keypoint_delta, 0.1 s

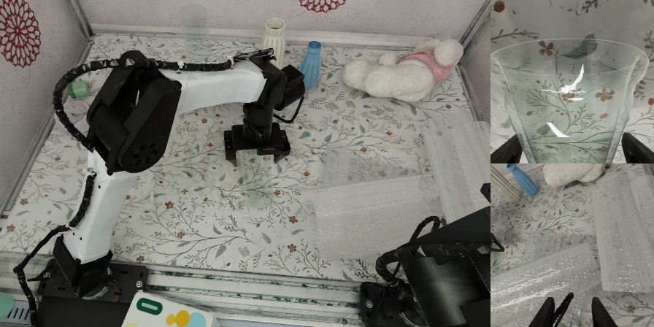R 408 480 240, -18 67 72, 94 34 -9, 35. L 24 651 411, -1 100 -7, 99 2 10, 90. Camera 692, 0 85 52, 100 0 0

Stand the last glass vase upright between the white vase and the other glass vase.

R494471519511516492521512485 L498506504509499493500501491
